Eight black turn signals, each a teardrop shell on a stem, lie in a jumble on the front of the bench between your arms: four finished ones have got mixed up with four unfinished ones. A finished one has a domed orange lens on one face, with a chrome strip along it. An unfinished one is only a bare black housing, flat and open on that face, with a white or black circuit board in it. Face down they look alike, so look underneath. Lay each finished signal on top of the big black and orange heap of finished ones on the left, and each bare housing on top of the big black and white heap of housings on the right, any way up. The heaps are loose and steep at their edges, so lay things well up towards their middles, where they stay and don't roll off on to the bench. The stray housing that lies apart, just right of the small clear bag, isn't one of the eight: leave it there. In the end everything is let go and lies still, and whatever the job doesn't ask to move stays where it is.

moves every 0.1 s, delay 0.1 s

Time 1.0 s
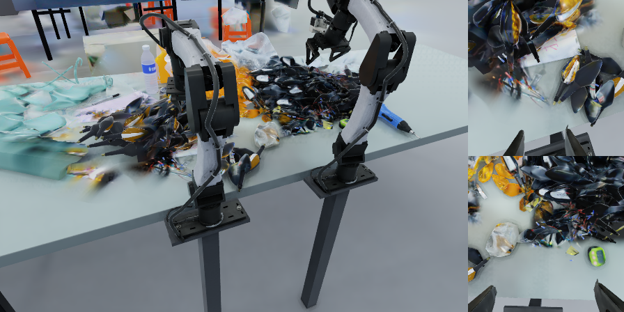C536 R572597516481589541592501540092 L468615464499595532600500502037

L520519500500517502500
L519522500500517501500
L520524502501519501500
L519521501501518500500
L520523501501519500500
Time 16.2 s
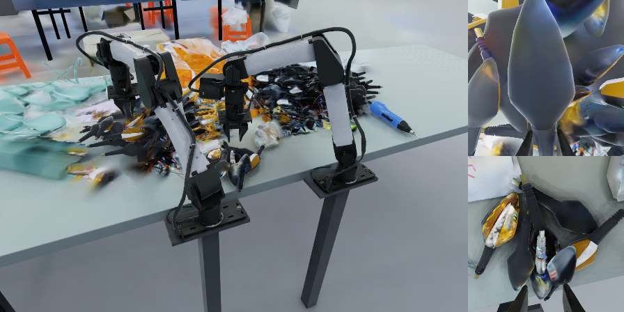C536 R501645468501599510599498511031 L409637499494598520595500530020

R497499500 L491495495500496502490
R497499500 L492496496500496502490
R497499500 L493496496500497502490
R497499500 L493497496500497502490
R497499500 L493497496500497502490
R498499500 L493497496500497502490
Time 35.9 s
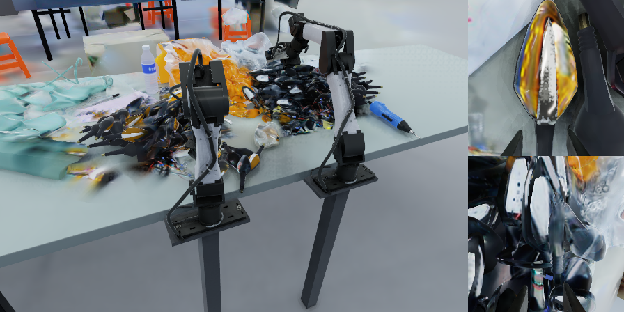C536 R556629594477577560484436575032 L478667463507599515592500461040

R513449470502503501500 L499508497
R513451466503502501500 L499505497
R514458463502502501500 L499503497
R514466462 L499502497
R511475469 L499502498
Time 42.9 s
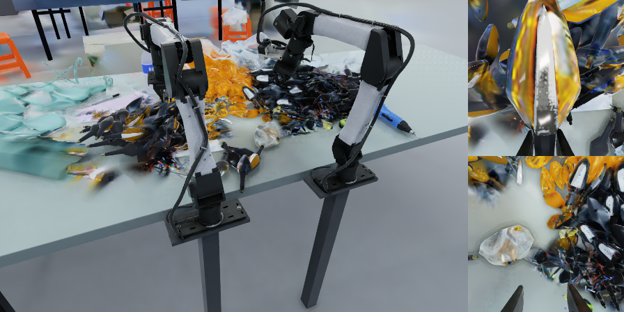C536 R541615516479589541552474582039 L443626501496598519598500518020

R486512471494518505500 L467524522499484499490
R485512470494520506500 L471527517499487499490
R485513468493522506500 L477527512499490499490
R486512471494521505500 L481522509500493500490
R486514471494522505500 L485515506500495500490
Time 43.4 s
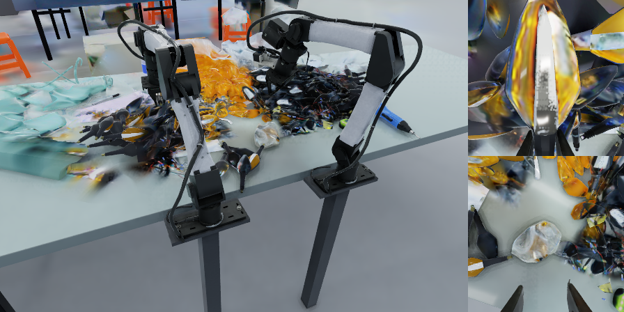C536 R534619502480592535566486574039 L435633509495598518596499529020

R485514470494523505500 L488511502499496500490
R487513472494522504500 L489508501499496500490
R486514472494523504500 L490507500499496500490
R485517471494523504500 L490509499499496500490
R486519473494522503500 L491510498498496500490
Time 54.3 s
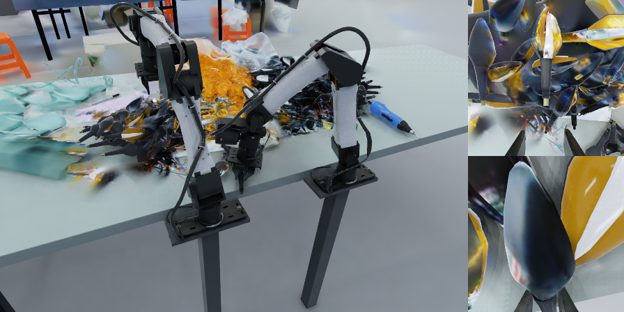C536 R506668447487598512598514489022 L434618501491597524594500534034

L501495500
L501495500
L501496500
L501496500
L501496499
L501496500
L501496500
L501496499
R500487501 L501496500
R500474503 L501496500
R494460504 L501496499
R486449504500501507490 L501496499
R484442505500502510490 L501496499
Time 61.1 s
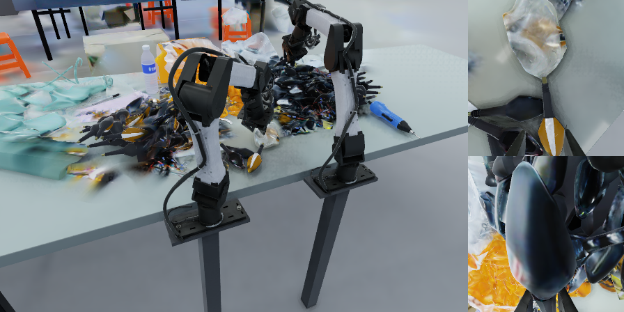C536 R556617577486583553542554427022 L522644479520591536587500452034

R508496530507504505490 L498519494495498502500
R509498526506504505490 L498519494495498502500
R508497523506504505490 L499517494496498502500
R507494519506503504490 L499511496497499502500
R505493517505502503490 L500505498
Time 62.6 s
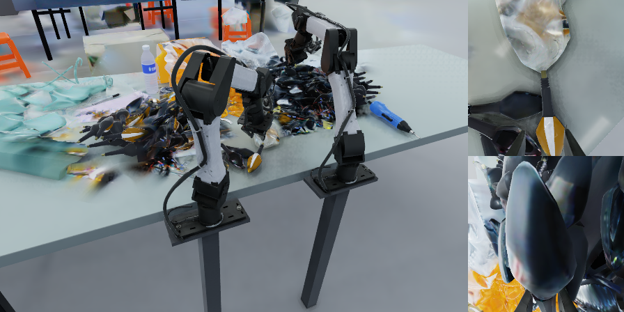C536 R559623590485581557534559426022 L522648478517593532588500453034

R503489506504500501490
R503490506504500501490
R503490506504500500490
R503490506504500500490
R503490506504500500490
R503490506504500500490
R503490506504500500490
R503490506504500500490
R503492505503499500490
R502495503
R501498502
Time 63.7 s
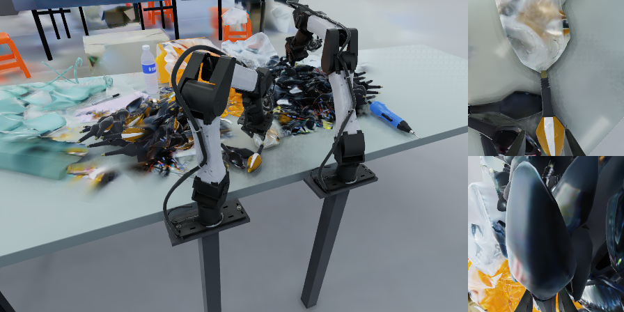C536 R560621591485579559533561428022 L522648478517593532588500453034

hold
hold
R499502501
R499506501
R500509500
R501514497
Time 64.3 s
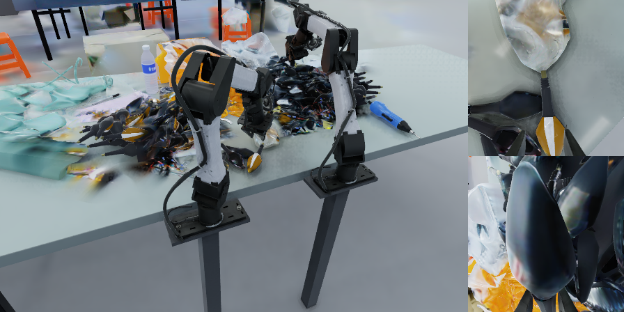C536 R560620593484577561533563430022 L522648478517593532588500453034

R501515496
R501513495
R501511495
R501510495
R501507495
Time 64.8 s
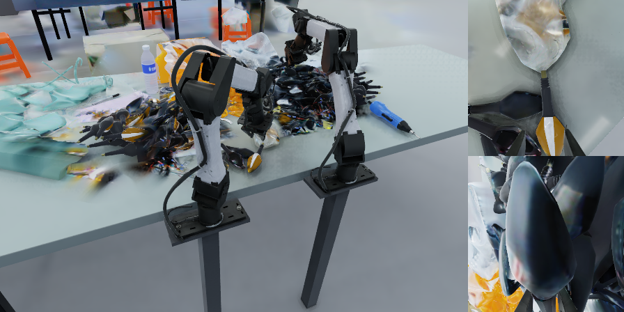C536 R560625593485578560534561429022 L522648478517593532588500453034

R501506495
R501506494
R501504494
R501505493
R502507491
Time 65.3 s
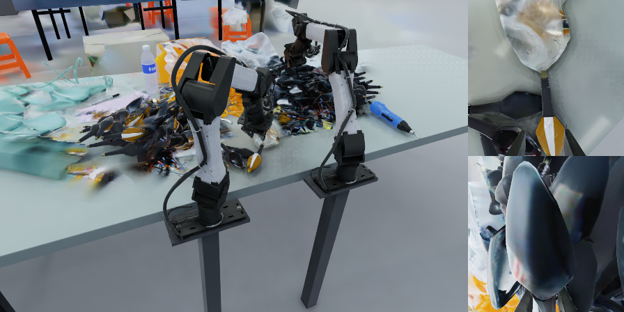C536 R560628594484577561534563430022 L522648478517593532588500453034

R502509490
R502511489
R500500500500500500490
hold
hold
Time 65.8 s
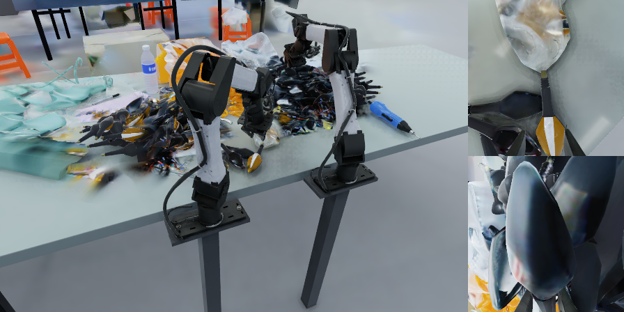C536 R559628595483576563533564431022 L522648478517593532588500453034

hold
hold
hold
hold
hold
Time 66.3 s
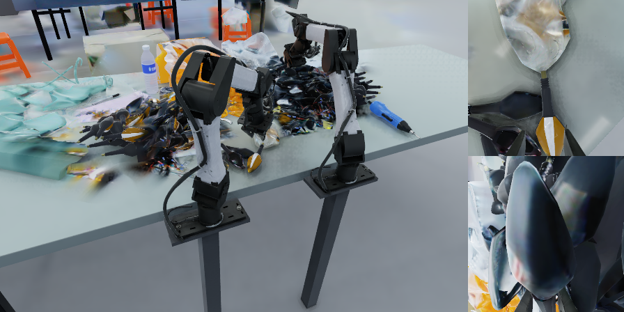C536 R559628595483576562533564431022 L522648478517593532588500453034

hold
R500500500501500500514 L502515499501496499500
R500500500501500500514 L503530499502492499500
R500500500500500500512 L500531495500492500500
R502504496 L493542488496490502500
R502504497 L494543492499489501500
R502505497 L494536492498491501500
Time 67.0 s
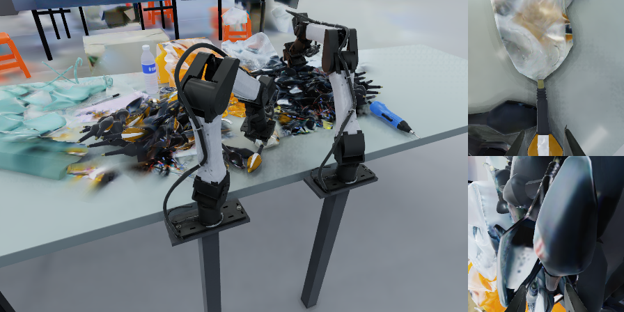C536 R559627596482575564533566432034 L524656480517591538591500459034

R504494490 L491531489496494502500
R505483484 L493524493498496501500
R508471476 L494521493
R510459470 L493521491497499502500
R510453469 L493517491
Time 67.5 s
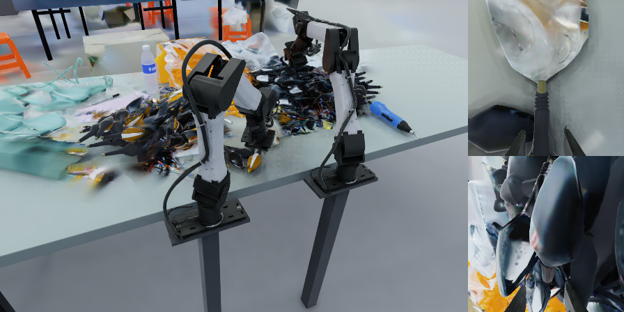C536 R560625592483577561533563430034 L524664479515591538593500464034

R512454467503500500500 L494514492
R512458465504500500500 L494512492
R513465463503500500500 L494511492
R509475469 L494511492
R507482473 L494510493498499502466
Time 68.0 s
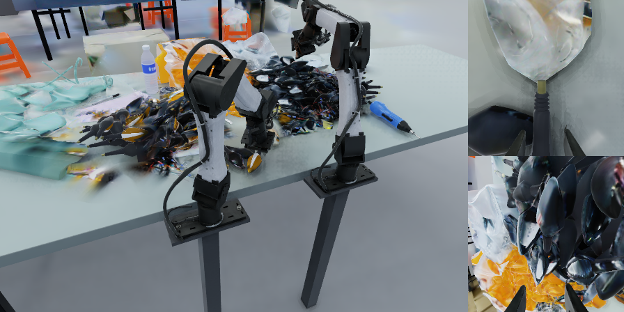C536 R564610581484576563533564431034 L524665479515591538594500465034

R506488474 L494509494498499502466
R506490475 L495508494498499501481
R506488477 L495508495499500501481
R505488479 L495507495498500501481
R504490481 L495507495
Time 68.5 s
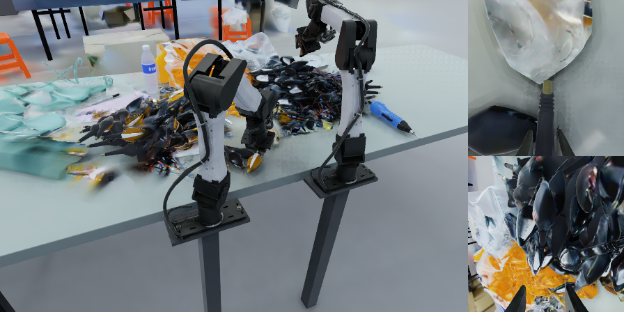C536 R567606575485576563533564430034 L524665479515591538594500465020

R503491482 L496507496
R503492482 L496506496
R503492482 L496506496
R503492483 L496506497
R502494485 L496506497
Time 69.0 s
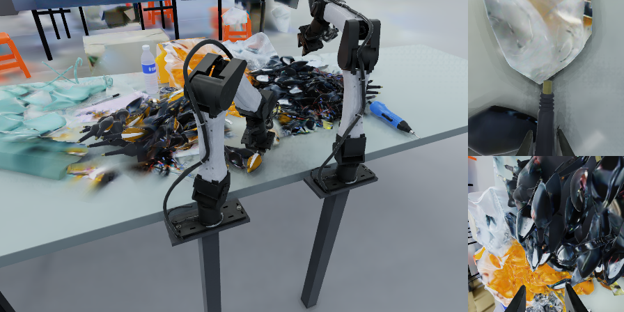C536 R568604572485576563533564430034 L524665479515591538594500465020

R501496487 L496505497
R500497488 L496506496
R500497489 L496506497
R500496489 L496505497
R500496489 L496506496
R500496489 L496505497
R500496490 L496506497
R500496490 L496505497
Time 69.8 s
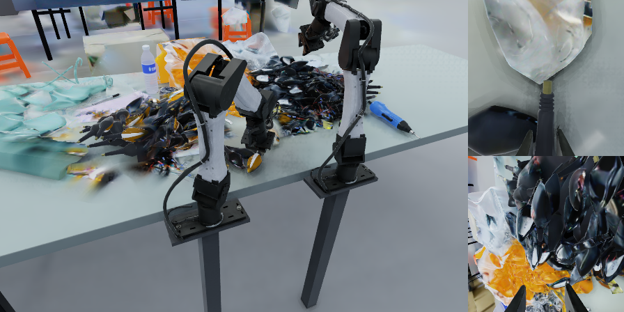C536 R569604571485576563533564430034 L524665479515591538594500465020

R500496492 L496505496
R500498493 L496505497
R500498493 L496505497
R500498493 L496505497
R500498493 L496505497
R500498493 L496505497
R500498493 L497505496
R500498493 L497505496
R500496496 L497505496
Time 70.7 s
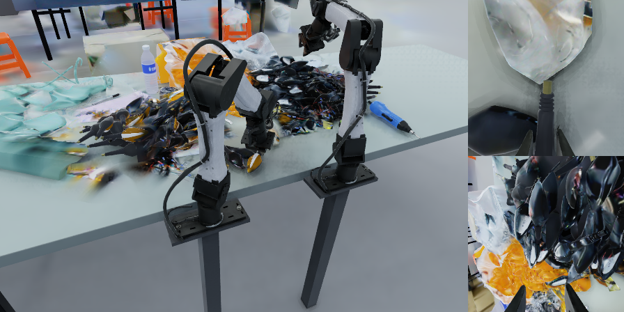C536 R569604569484576563533564430034 L524665479515591538594500465020

R500498497 L497505496
R500498497 L497505496
R500498497 L497505496
R500498497 L497505496
R500498497 L498505496
R500498497 L498505496
R500499497 L498505496
R500499498 L498505496
L498505496
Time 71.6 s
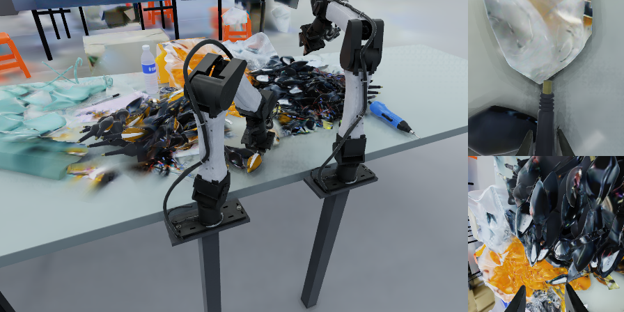C536 R569603568484576563533564431034 L524665479515591538594500465020

L498505496
L498505496
L497492498
L497480499
R493503491500496497500 L497464504501499500490
R485505482499492494500 L501447515506498498490
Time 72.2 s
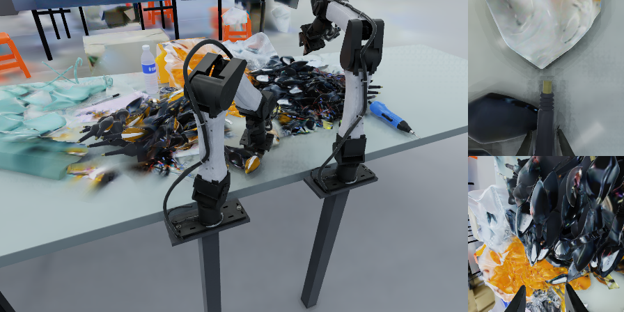C536 R569603568484576563533564431034 L522666475510595530594501465020

R479505477500490492500 L505433525510498495490
R474504474500487490500 L499430529512496495490
R474506473500487489500 L491435527511494495490
R476507474500487488500 L485438525510493496490
R485506483500492490500 L491450522510495496490
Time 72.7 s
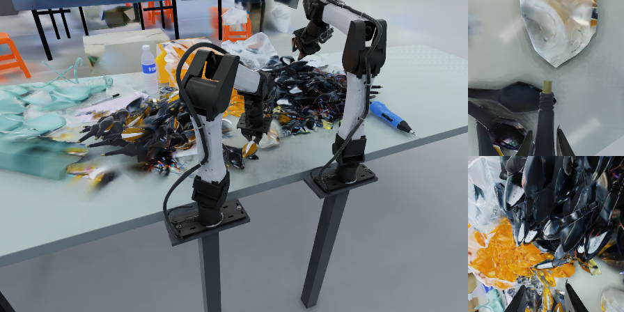C536 R560605558481579559549560436034 L518651478508596528595501470020

R486506483501492490500 L485455523511496496490
R484508480500491489500 L476458521509495497490
R478509474500488488500 L468456522509494498490
R485505482501491491500 L481459521510497497490
R486506483501492491500 L480461520511498497490
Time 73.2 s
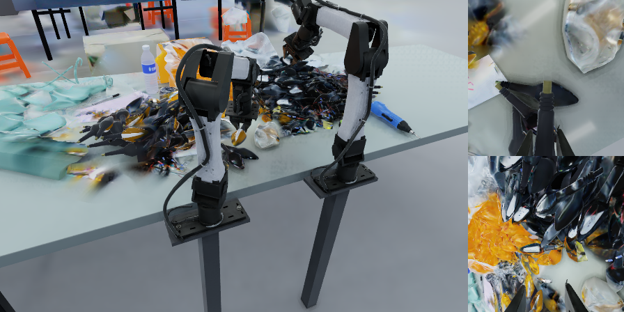C536 R551608548481581555564553444034 L507643483503596529598503480020

R484508480501491490500 L474463519510497497490
R478511475500488489500 L466461521509496498490
R485508482500491491500 L477463519510498498490
R487507483501492491500 L478466519510499498490
R484509481501491490500 L474469519508498498490
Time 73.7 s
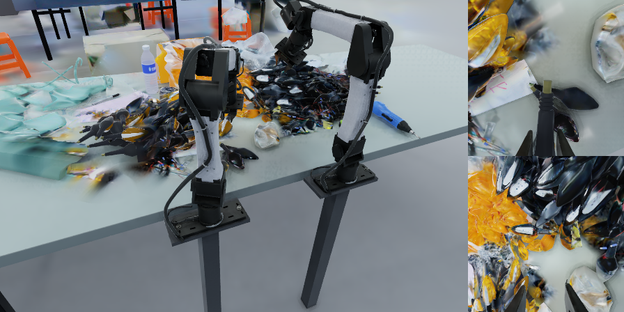C536 R544610540481583552576546454034 L495637487501595531599503487020

R479511475500488489500 L465468521508496498490
R486508483501491492500 L476473519508498499490
R487509484501492492500 L476476518507498499490
R485510481501491491500 L472476519507498499490
R479511476501488490500 L463474522508496499490
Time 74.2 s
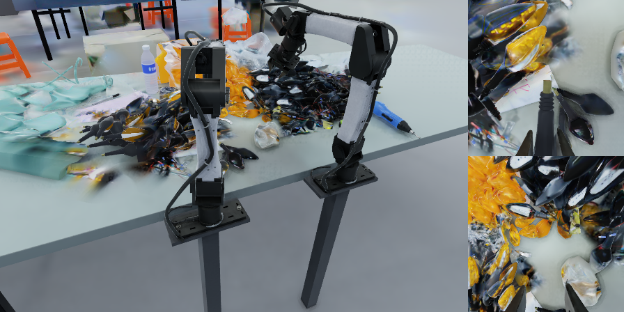C536 R537614531481585549585539465034 L483633491499595532600503495020

R486509483501491492500 L474475518508498500490
R487509484501491492500 L475476518507498500490
R485511481501490491500 L471477519507498500490
R480514475501487490500 L462477523508496500490
R486511483501491492500 L473478518508498501490
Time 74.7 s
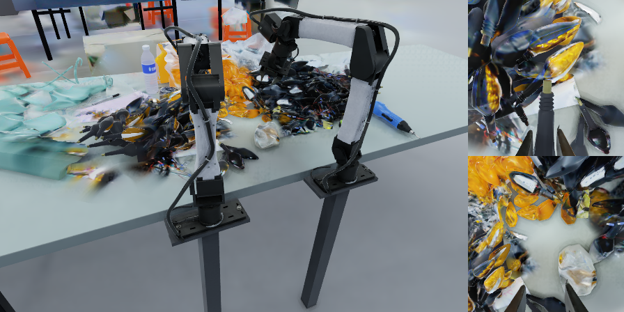C536 R529618522481587545593531480034 L469631496497594533600502503020

R487512484501491492500 L473478518508498501490
R485514482501490492500 L470478520508497501490
R480519477501487490500 L460478522508495501490
R486515484501491492500 L471480517507497501490
R485517485501491492500 L472480517507498501490
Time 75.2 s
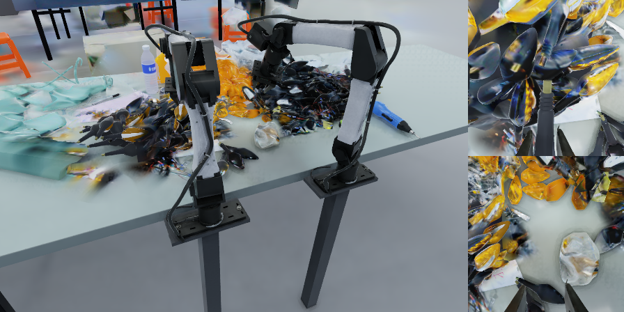C536 R522621512480589542597524495034 L455630501493594534599503511020

R483521484500490491500 L469480520507497501490
R478525479500487490500 L460480523508496501490
R484523486500490491500 L470482517507497501490
R484523486500490491500 L471482517507497502490
R481523485501489492500 L468481519508497502490
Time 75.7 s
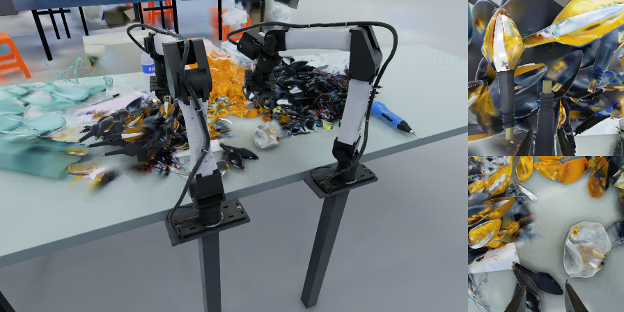C536 R516626504480590538598518510034 L442631506491594533598503518020

R477527479501486491500 L460482522509496502490
R483523486501490492500 L469484516507497502490
R483524486501490492500 L470486516507497502490
R481525485501489492500 L468485519507496502490
R477529480501486492500 L460486522508495503490
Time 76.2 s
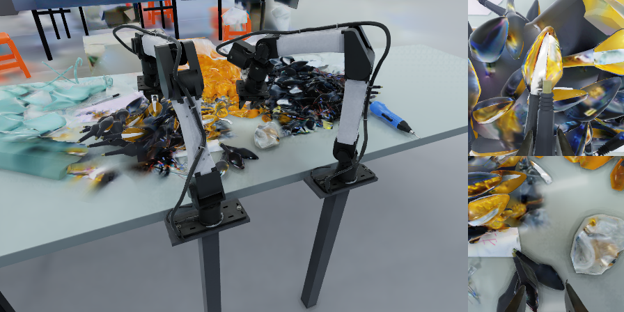C536 R509631497480592534596511525034 L430632511489593535597503525020

R483525486501490493500 L469487516507496502490
R485524486501490493500 L472489514507496502490
R484523486501490494500 L474488514507497502490
R483525484501489493500 L474489515508497503490
R485525486501490493500 L476490513507497502490
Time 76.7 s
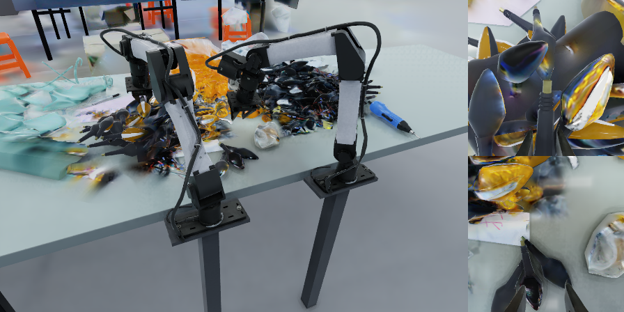C536 R503638490480593531592506539034 L418635515486593535595503531020

R487521489501492494500 L480487513507497502490
R489518491501493496500 L483484514508498503490
R489516493501494497500 L486484511507499503490
R490516493501495497500 L487484510507500502490
R491518492500495495500 L487484511507500502490
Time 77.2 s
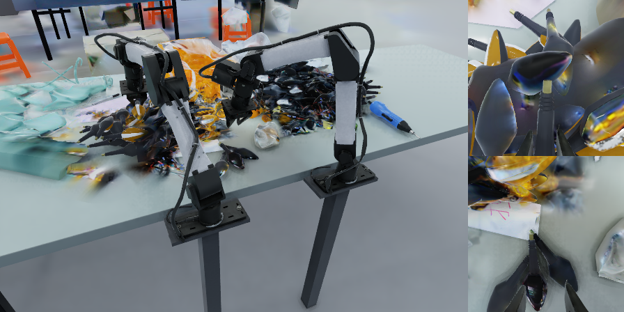C536 R499641486480593530588503548034 L412639517485593535594503533020

R491518492500495495500 L488485510507500502490
R491517492500495496500 L489485509507500503490
R491513493500496497500 L490486509506500503490
R491511495500497498500 L490487508506500502490
R492511496 L491487508505501502490
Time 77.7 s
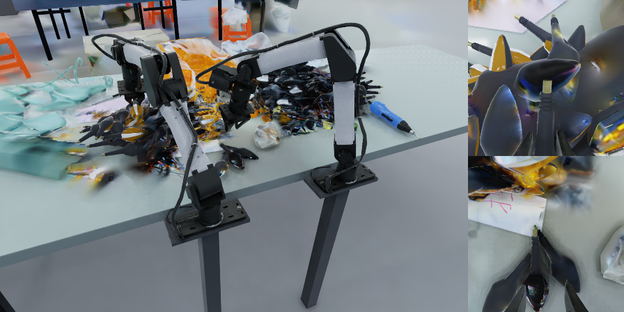C536 R498644484482594528585500552034 L410639518485592536594502534020

R492509497 L492487507505501502490
R492509497 L494487507505501502490
R492509497 L495487505505501502490
R492509497 L495487505505501502490
R492509497 L495487505505501502490
R493509497 L495487505505501502490
R493509497 L495487505505501502490
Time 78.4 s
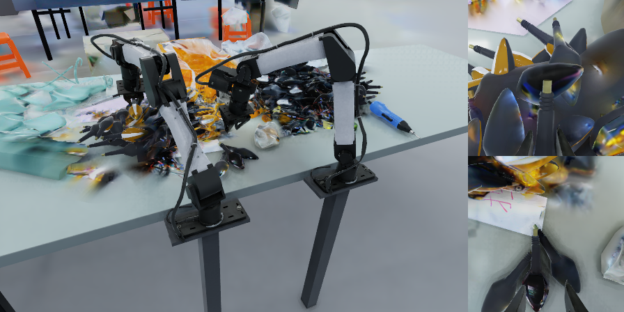C536 R498645483482594528585500553034 L409639519484592537594502534020

R494506498 L495487505505501502490
R495504499 L495487505505501502490
R495504499 L496488504504500502490
R495504499 L498489504503500501490
R495504499 L499490503
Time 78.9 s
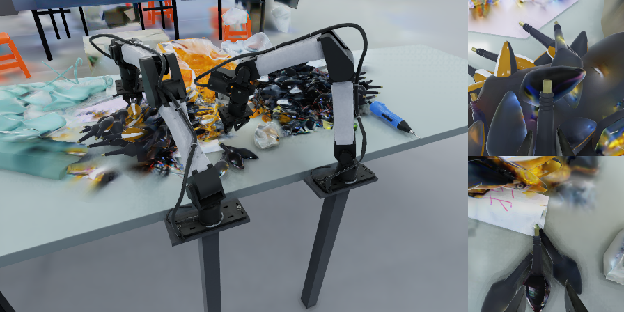C536 R498646483483594528585500553034 L408639519484591538594502534020

R495504499 L499489504503500501490
R495503499 L499491503
R496501500 L499491503
R496498501 L499491503
R497497501 L499491503
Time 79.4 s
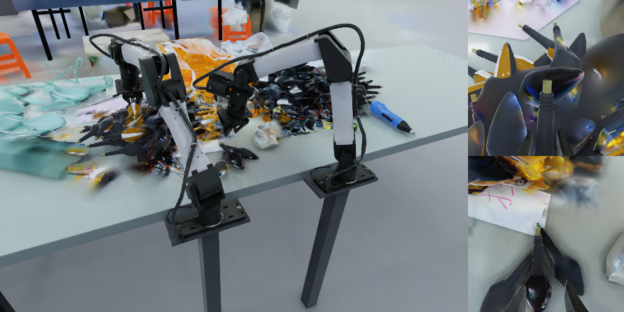C536 R497648482484595527584499554034 L408638520484591539594502534020

R497497501 L499491502
R497497501 L499491503
R497497501 L499492502
R497497501 L499492502
R497497501 L499492502
R497497501 L499492502
R498498501 L499492502
L499495502
L499498502
L499500502
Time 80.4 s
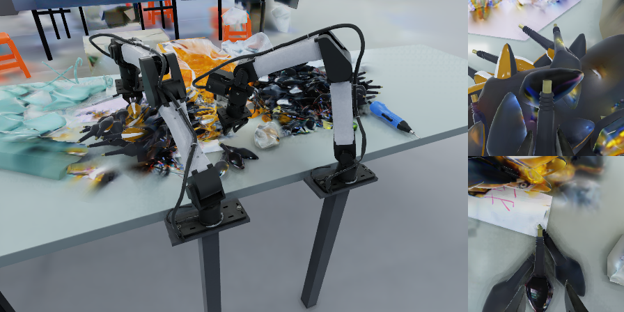C536 R497647482483595528584499554034 L408638520484590540594502534020

L501505499
L502508497
L503508497
L500500500500500500490
hold
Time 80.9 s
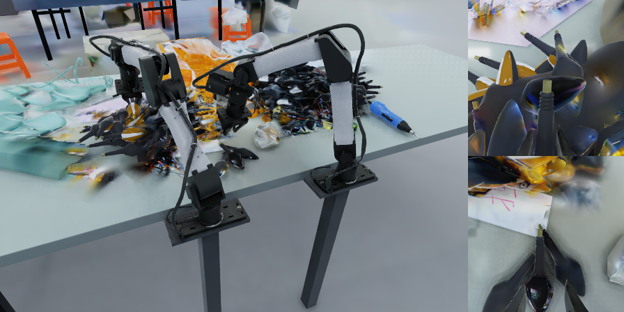C536 R497647482483595528584499554034 L407638521482589542594503534020

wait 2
R499514497501501500495 L500500500500500500515
R497529494501502500495 L500500500500500500515
R503534492500502498500 L500500500500500500512
R513545492498503494500
R513547495499503495500
